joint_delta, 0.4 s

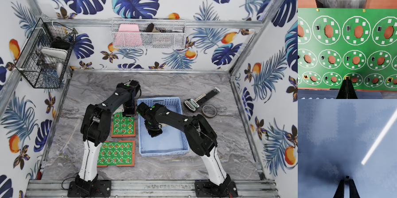R joints 46 127 96 -59 1 112, 292 0 16, 0 0 -100, -91 -41 1, 9. L joints -23 127 103 -66 0 -116, 391 136 43, -2 1 -100, 100 5 -2, 2. Camera -110 43 981, 55 -2 -84, 0 -100 2

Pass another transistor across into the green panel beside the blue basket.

R500500500498501500491 L501507495511500500498
